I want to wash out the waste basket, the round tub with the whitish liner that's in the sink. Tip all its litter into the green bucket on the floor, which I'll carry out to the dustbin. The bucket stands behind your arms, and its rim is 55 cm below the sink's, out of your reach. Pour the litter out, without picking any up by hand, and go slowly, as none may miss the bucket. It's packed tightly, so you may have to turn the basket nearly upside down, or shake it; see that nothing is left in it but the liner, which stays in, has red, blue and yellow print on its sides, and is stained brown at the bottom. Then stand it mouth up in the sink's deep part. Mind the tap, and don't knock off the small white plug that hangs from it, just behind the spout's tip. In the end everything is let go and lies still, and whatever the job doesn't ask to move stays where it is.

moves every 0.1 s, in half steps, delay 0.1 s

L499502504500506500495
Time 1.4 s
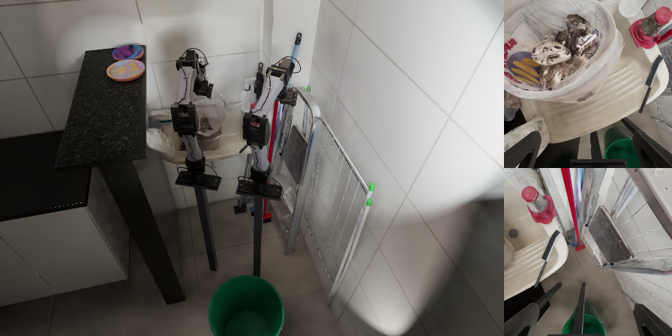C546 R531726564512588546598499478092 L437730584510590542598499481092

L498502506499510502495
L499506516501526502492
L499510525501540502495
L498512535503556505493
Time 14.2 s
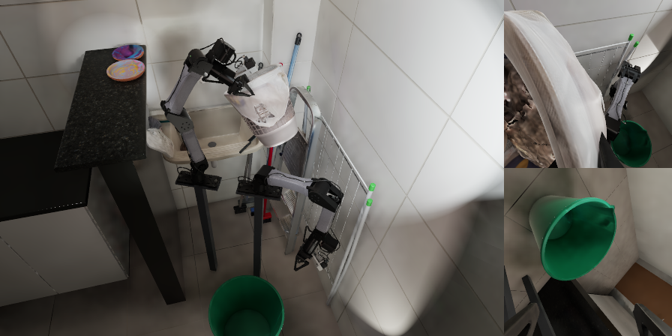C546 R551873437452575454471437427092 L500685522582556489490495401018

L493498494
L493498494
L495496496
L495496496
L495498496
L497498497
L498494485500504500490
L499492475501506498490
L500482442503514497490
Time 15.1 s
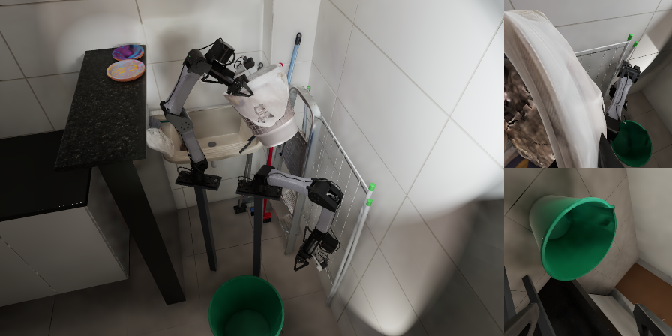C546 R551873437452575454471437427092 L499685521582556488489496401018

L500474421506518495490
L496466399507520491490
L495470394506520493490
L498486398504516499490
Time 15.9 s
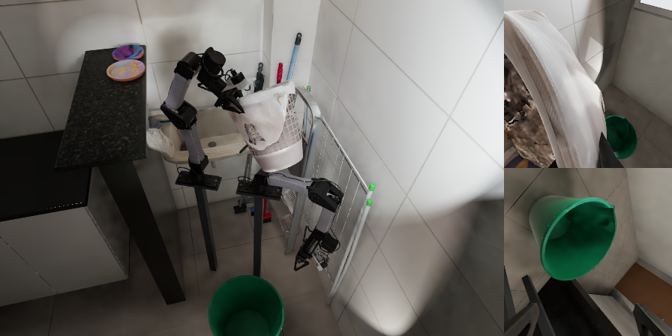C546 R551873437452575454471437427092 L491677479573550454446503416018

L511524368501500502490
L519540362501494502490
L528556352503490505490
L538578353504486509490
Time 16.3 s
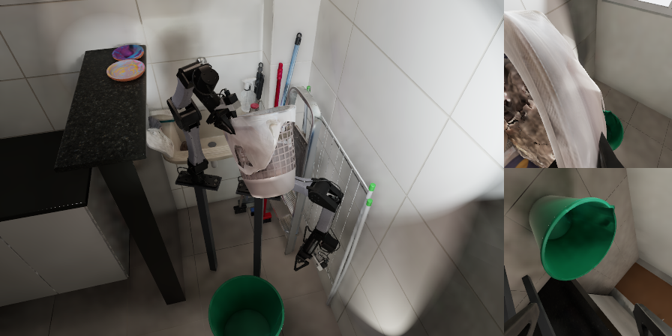C546 R551873437452575454471437427092 L485683455562555444432501427018

L540588353501482511490
L540604362501480511490
L538612367501480513490
L538622376501480513490
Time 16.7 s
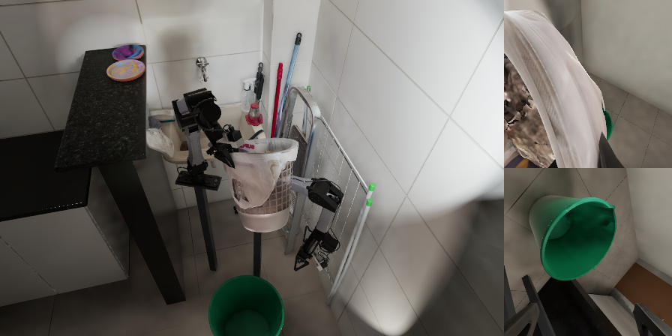C546 R551873437452575454471437427092 L485699432553563444429497430019

L539630380501478513490
L537642388500480515490
L533650393497480516490
L531658401497480518490
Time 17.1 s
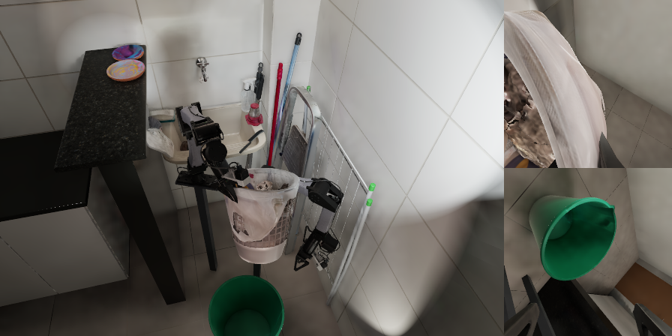C546 R551873437452575454471437427092 L487720413547570446431491428019

L526662401494482519490
L521666404493482519490
L520670410492482521490
L516674415490482522490
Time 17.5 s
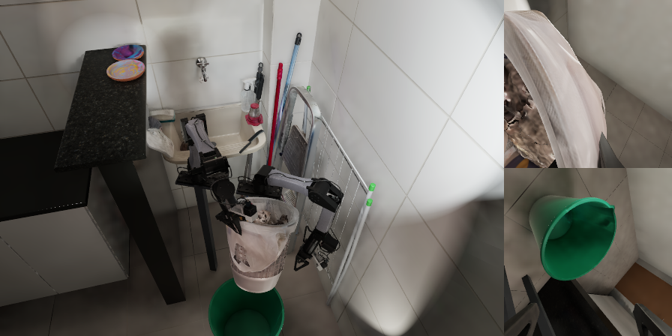C546 R551873437452575454471437427092 L489745399541574447435483426019

L513676418487482523490
L510680424483482524490
L506682427480482526490
L502682430474482526490
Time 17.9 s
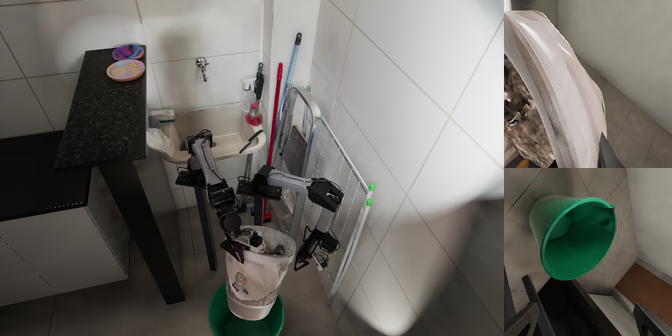C546 R551873437452575454471437427092 L490772386533576444440471425019

L502682430467482528490
L498676435460482530490
L497670437455482533490
L496658443451482534490
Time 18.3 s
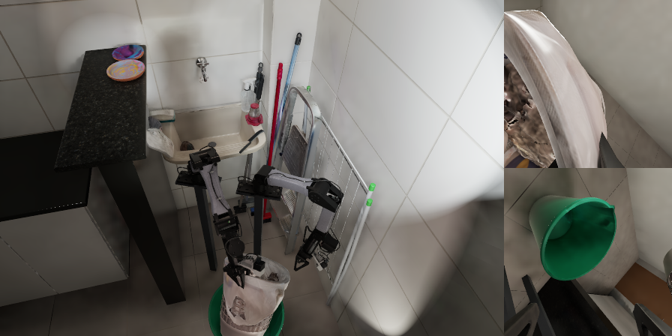C546 R551873437452575454471437427092 L489801377526572435448454428019

L497646447446482534490
L492636454442482535490
L489628457438484536490
L489620466435484537490
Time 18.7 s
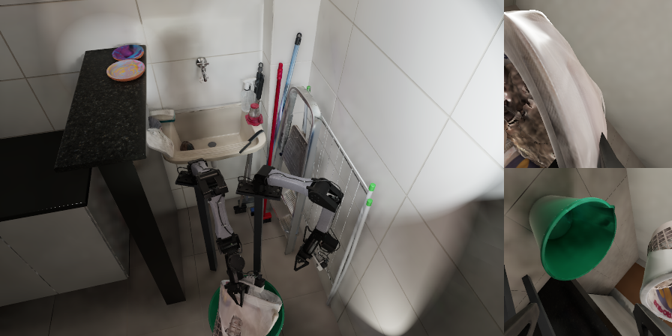C546 R551873437452575454471437427092 L486828371519560422459433438019

L491610466429484538490
L494574469429484536490
L498542472433486531490
L501504475443488525490
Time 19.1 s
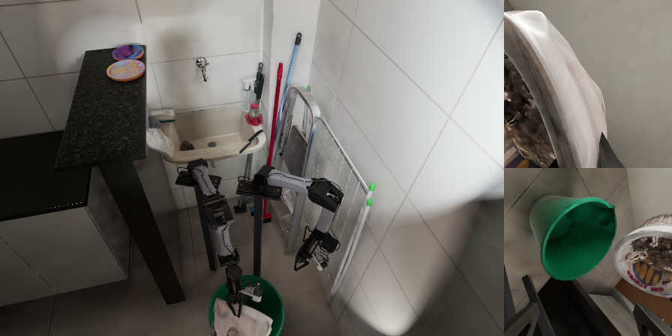C546 R551873437452575455471438427092 L482854370515544411474415454019

L505480476451492519490
L506466481463492514490
L506470487474494511490
L504480495482494511490
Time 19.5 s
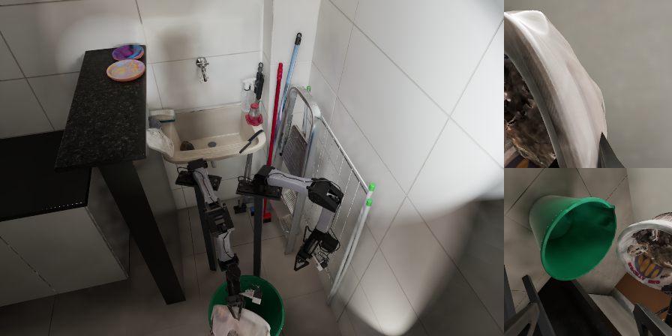C546 R551873437452575455471438427092 L482855367515529406480407468019

L502492499487494511490
L502496501488494511490
L504498501489494509490
L504498501491496508490
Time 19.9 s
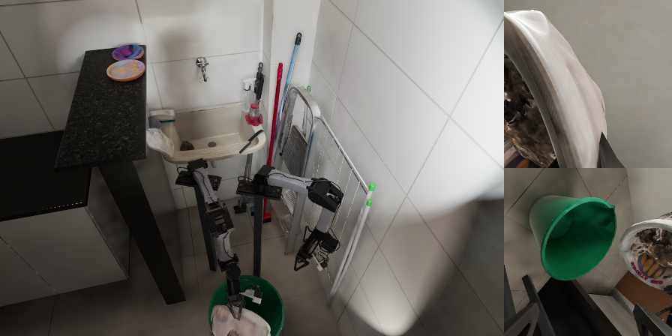C546 R551873437452575455471438427092 L482853367515526405482406471019

L504500501494496507490
L502500501496496505490
hold
hold
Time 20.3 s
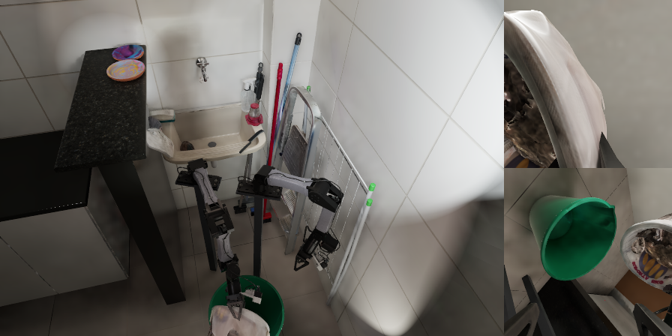C546 R551873437452575455471438427092 L482853367515524404485405474019

L504500501
L504502501
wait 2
L507502504500498500490
L513502506497496503490
L525500514491492510490
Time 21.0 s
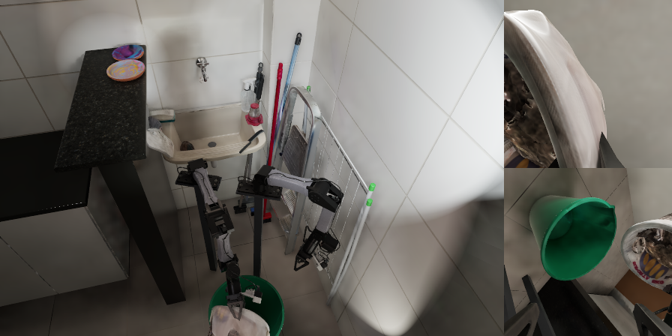C546 R551873437452575455471438427092 L482853367516523404486404475019

L542498520485486516490
L554498530482482520490
L561498534479480523490
L559498534477480522490
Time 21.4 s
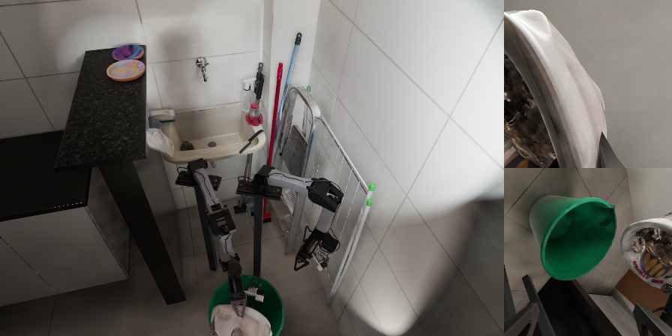C546 R551873437452575455471438427092 L487854370519519404494402480019

L551498531477482522490
L544494529477486521490
L538492526479488521490
L536488521478490519490
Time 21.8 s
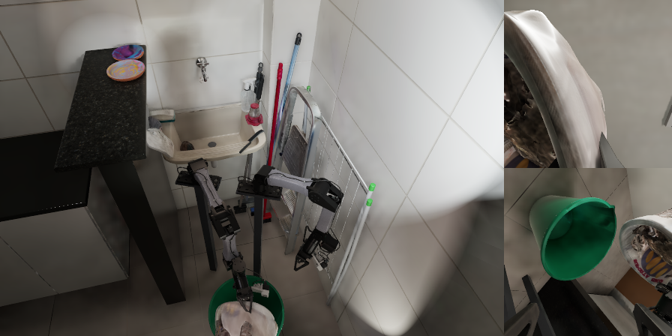C546 R551873437452575455471438427092 L494857375527513404506401488019

L534488518479492517490
L530486517479492515490
L529486517482494513490
L527482516480494511490
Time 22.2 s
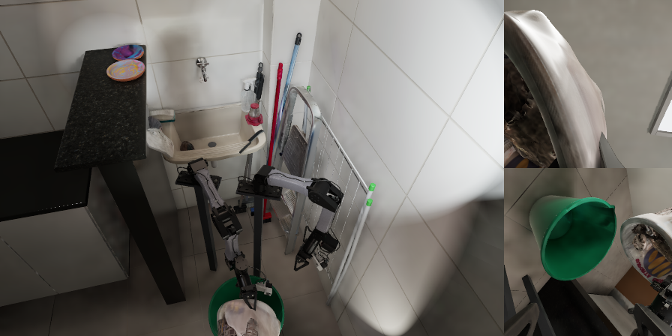C546 R551873437452575455471438427092 L498858377530509405515401495019

L527476514478494510490
L525470514477494508490
L526466512475494507490
L526460512473494507490
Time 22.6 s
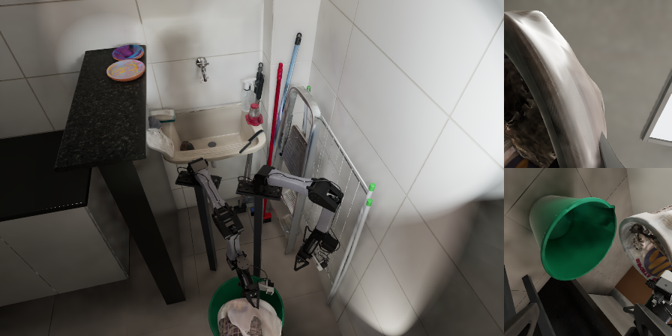C546 R551873437452575455471438427092 L501860380532508406522402499019

L526456512471494506490
L526450512470494504490
L528444510468494503490
L529438508466494501490
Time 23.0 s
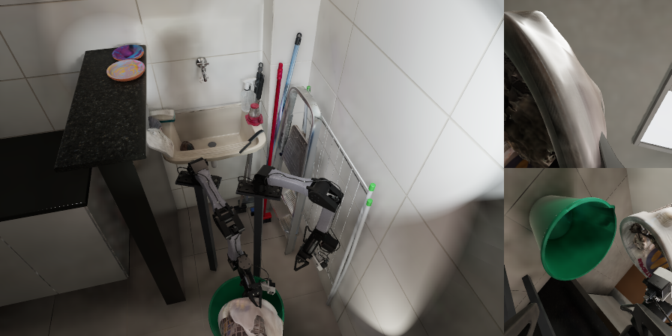C546 R551873437452575455471438427092 L504861381534506406528404504019

L527434508465496500490
L527430506463496498490
L525428507463496498490
L524426505466496496490
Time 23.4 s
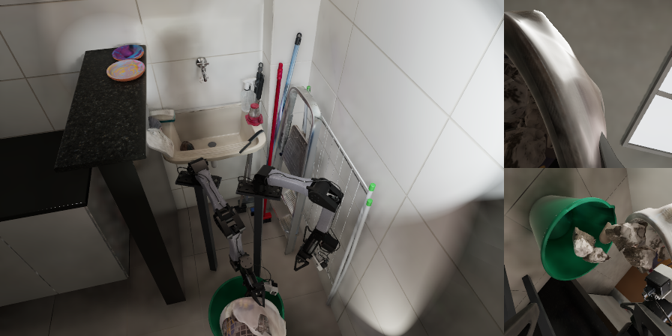C546 R551873437452575455471438427092 L507858380536500407531406512019

L521426506468496497490
L519430506468496495490
L521434508470496496490
L518440509473494494490
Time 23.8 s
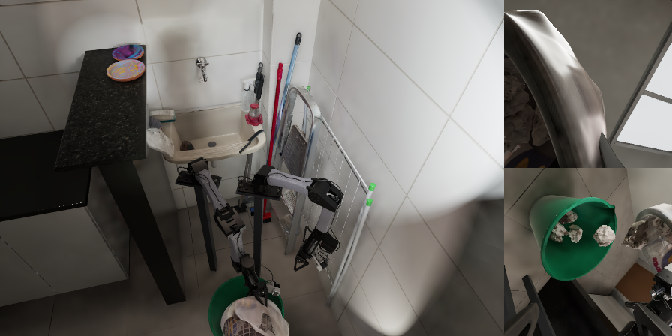C546 R551873437452575455471438427092 L510853379537493407533408520019

L515450515476494495490
L510460515481494494490
L507468519483496495490
L505472518485496494490
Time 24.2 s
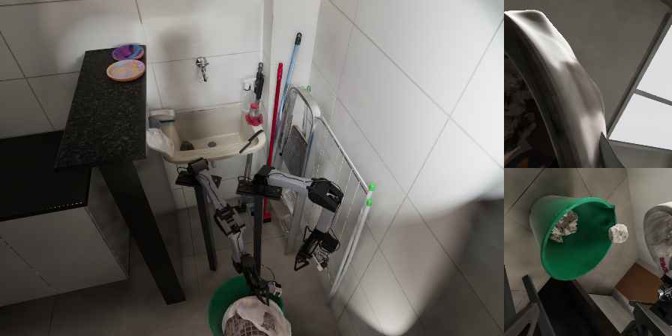C546 R551873437452575455471438427092 L511849378537488408533409525019

L505472518485496494490
L507470519486496492490
L506468516486496492490
L504464514486496492490
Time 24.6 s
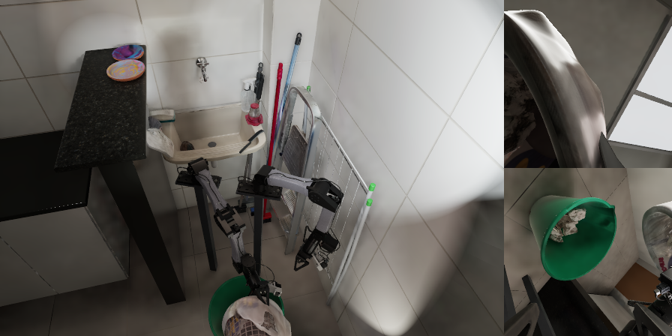C546 R551873437452575455471438427092 L512850379538489408534409525019

L500462508486498492490
L494462505486500492490
L493462504486500490490
L493462504486500490490
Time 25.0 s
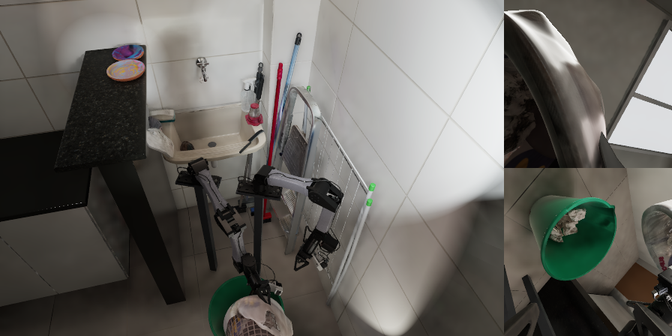C546 R551873437452575455471438427092 L513851379540489409534409526019

L493462504486500490490
L493462504486502490490
L493462504486502490490
L493460504484502489490
L493458502484502489490
L493458502484502489490
L493458502484502489490
L504468495495500496490
L514478487503498503490
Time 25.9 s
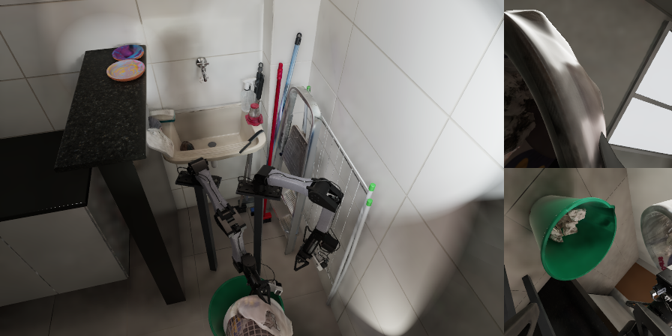C546 R551873437452575455471438427092 L513851380540489409534409525019

L522440473505496504490
L534386454504496501490
L542324439497494497490
L546286434491492493490
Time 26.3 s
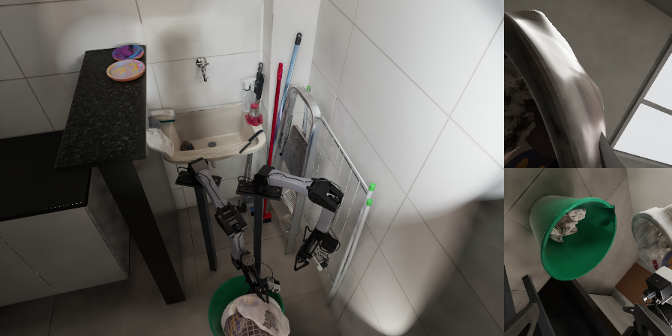C546 R551873437452575455471438427092 L512852381541498409538410519019

L535284450491492493490
L520306468497492497490
L499332487500494500490
L490346497500494500490
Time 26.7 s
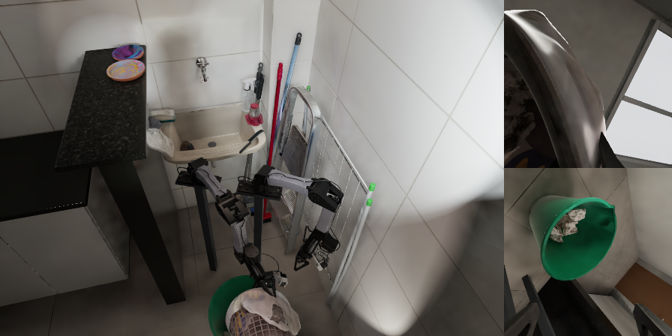C546 R551873437452575455471438427092 L517821376544493410534409524019

L487348501499494498490
L487342502495494496490
L491340502491494495490
L491344502490494493490
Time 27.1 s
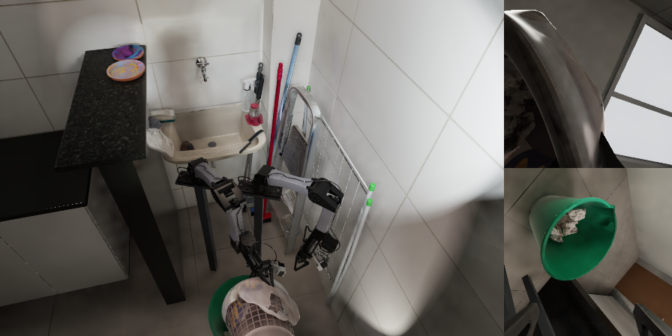C546 R551873437452575455471438427092 L514801378545492411534409525019

L494356498488494492490
L496370499488496492490
L497378497488496492490
L497380497488496492490
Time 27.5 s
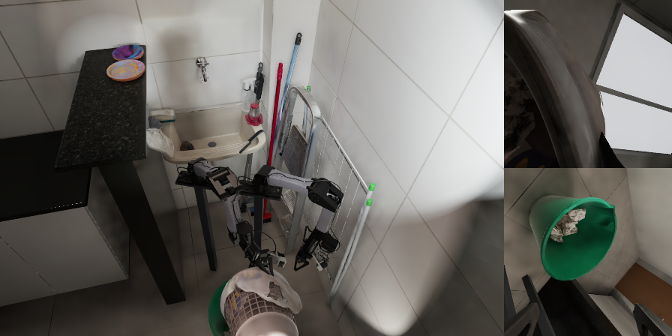C546 R551873437452575455471438427092 L513781379546483413529410533019

L494376498486496492490
L490370499486496492490
L485368502486498492490
L481368507486498492490
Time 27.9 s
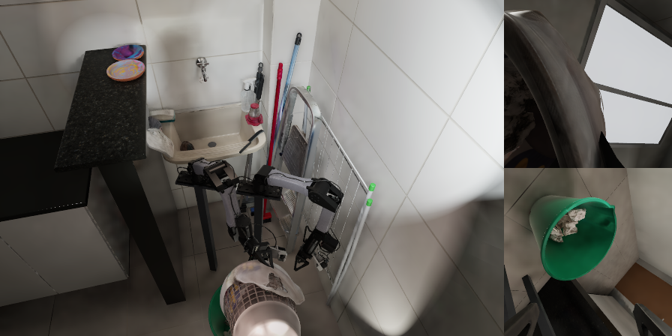C546 R551873437452575455471438427092 L512767379546474415525412540019

L481372509486500492490
L480376511486500492490
L481378515486498492490
L478378519486500492490
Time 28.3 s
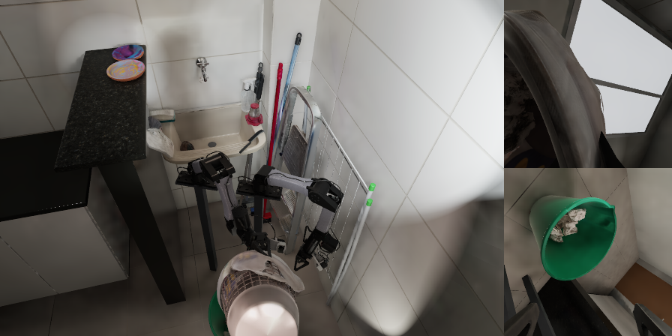C546 R551873437452575455471438427092 L510750380543465417521414547019

L477384521487500494490
L477390521487498494490
L481412515491498495490
L487434511494498498490
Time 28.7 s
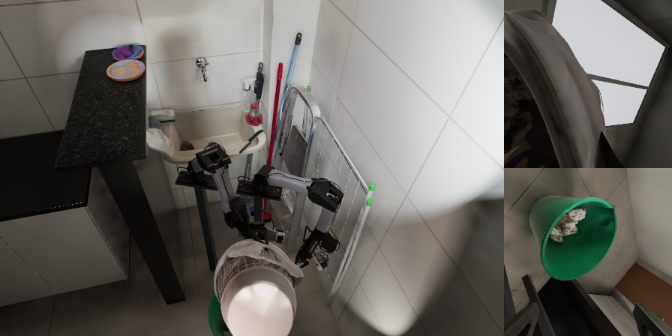C546 R551873437452575455471438427092 L507736383541457420517417554019

L492460506
L497474503
L498480501
L499478502
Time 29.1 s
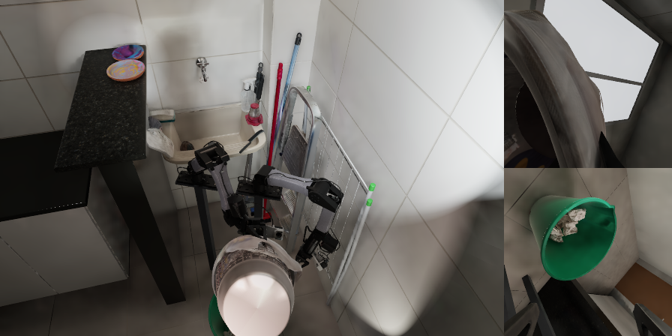C546 R551873437452575455471438427092 L506732384540454421516419556019

L499478502
L499478502
L500480500
L501494496505498504490
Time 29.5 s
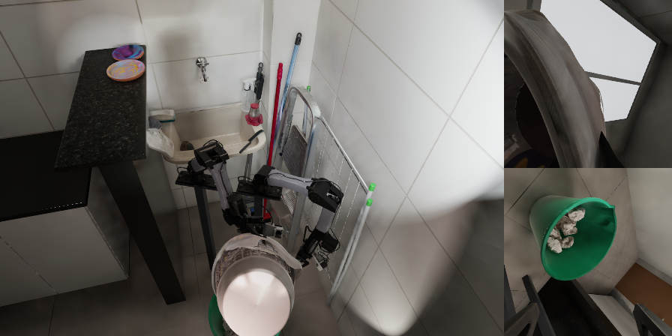C546 R551873437452575455471438427092 L505729385540452422515420557019

L505512491509500505490
L508528488513500506490
L508534486513500506490
L507530490511500505490
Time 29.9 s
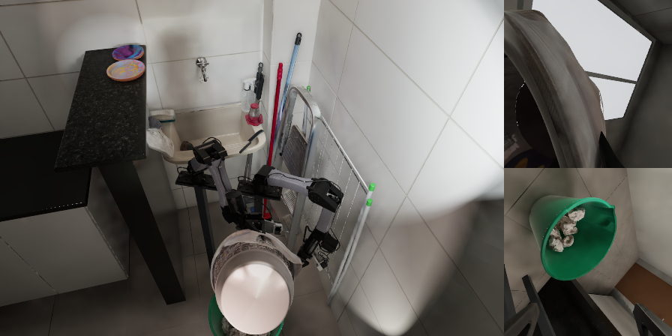C546 R551873437452575455471438427092 L505726385541451423515420558019

L504520493506500502490
L503512497
L501508498
L501506498
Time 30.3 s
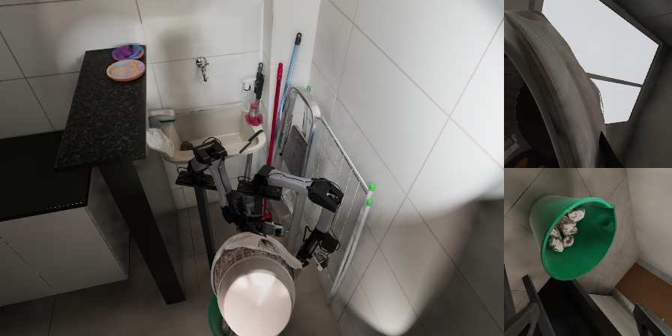C546 R551873437452575455471438427092 L506728384541455421516418555019

L500506500
L500506500
L500506500
L500506500
L500504500
L500504500
L500504500
L500504500
L501504498
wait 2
L498496499
L498494501
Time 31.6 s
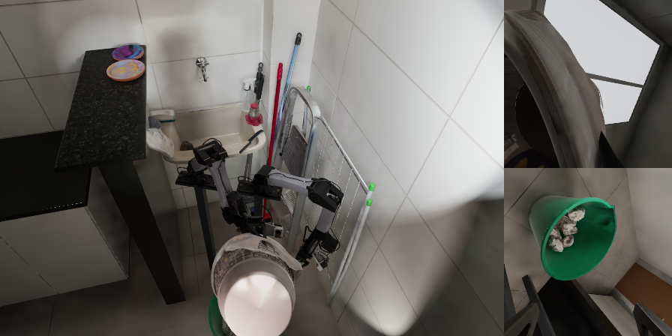C546 R551873437452575455471438427092 L506730384542455421517418555019

L499494502
L500496500
hold
hold
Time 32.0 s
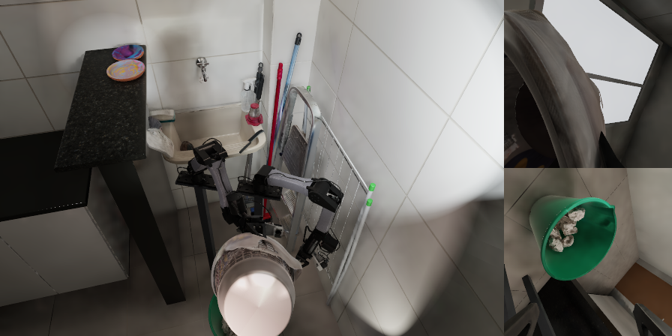C546 R551873437452575455471438427092 L506729384541455421516418555019

hold
L505490510506498502490
L513484520510498503490
L525468549522494504490
L538450578536492506490
L549416618543486504490
L555394643543484502490
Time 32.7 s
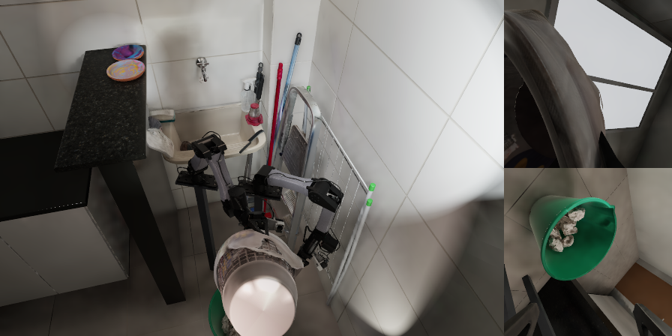C546 R551873437452575455471438427092 L509729390544466417517413545019

L545404648546486505490
L536436642551488511490
L526470632558490517490
L521488629558492521490
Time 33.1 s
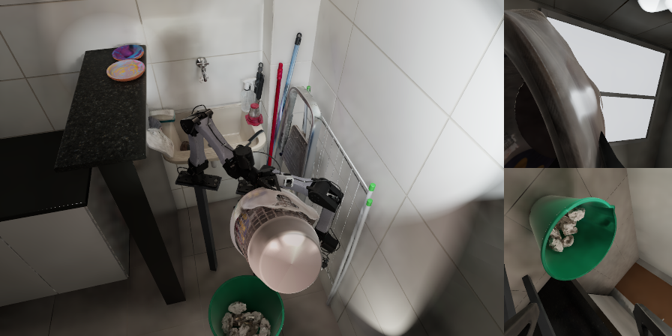C546 R551873437452575455471438427092 L519706416553475419508406534019

L518482634557492520490
L506460645550490514490
L492444658547490511490
L478438662545490509490
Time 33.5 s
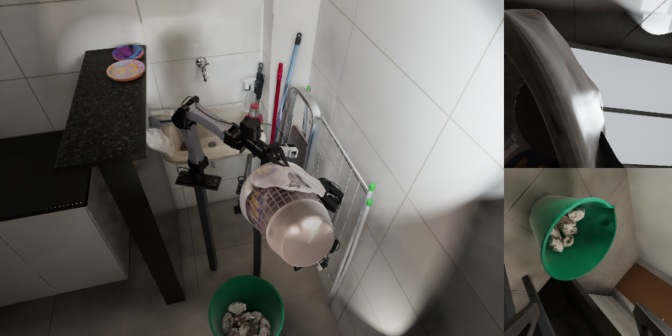C546 R551873437452575455471438427092 L527701439562498422512401512019

L467444665543490510490
L459458665545488511490
L449474664544488513490
L439484661544488515490
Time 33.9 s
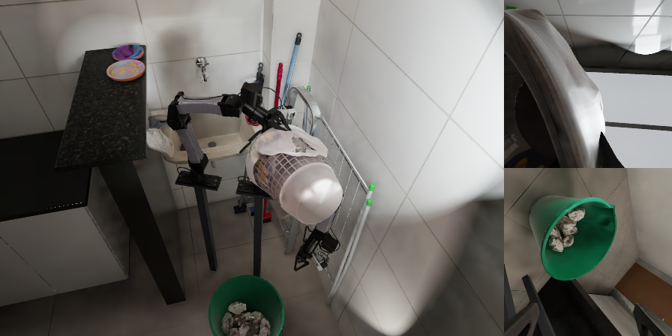C546 R551873437452575455471438427092 L530686468573510432508400495019

L427494658544486515490
L419500651542486514490
L414516646541486516490
L415530642541486518490
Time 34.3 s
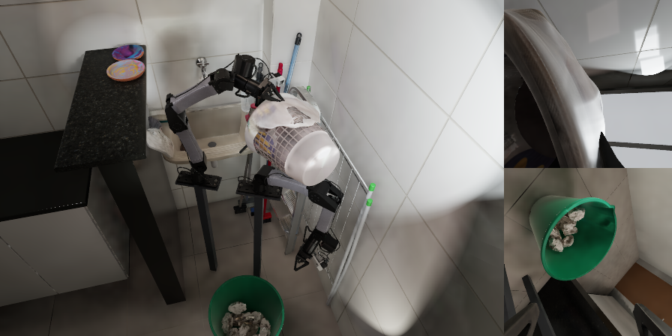C546 R551873437452575455471438427092 L524678500585520451508404474019

L416550638540486522490
L414562633537486523490
L408572625536488525490
L404572618535490525490
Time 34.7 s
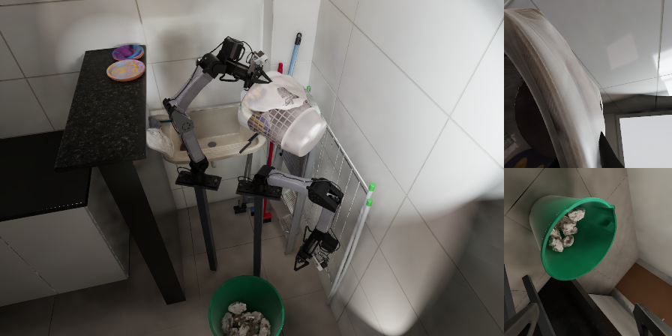C546 R551873437452575455471438427092 L515679531592531477518413454019

L404576610532492526490
L406578604528494525490
L406586596524496526490
L405586591519500526490
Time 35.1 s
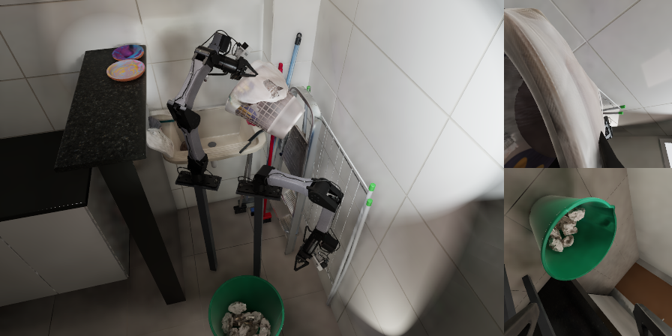C546 R551873437452575455471438427092 L501688559590543503536429440019

L411588576514504525490
L419592564507506525490
L439576530499510518490
L458564502492512514490
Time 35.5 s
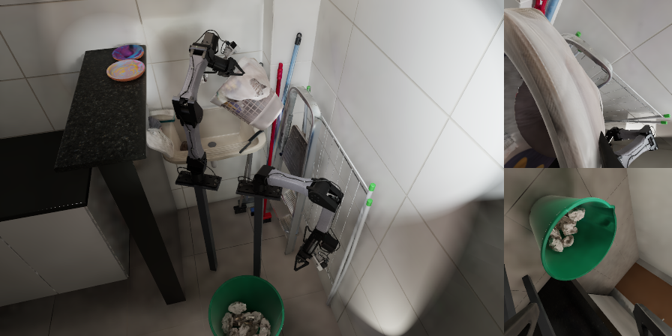C546 R551873437452575455471438427092 L487699581583553519550445433019

L478546477485512508490
L490534462480512505490
L496526457477510502490
L496524455475508501490
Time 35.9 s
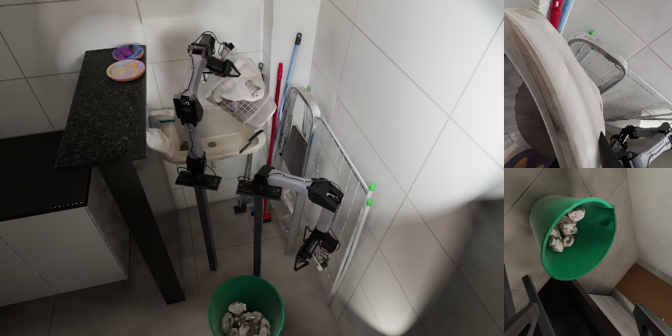C546 R551873437452575455471438427092 L483703585580556521552452429019

L496524457473508500490
L496524457473508499490
L497522460475506499490
L498516464478504498490
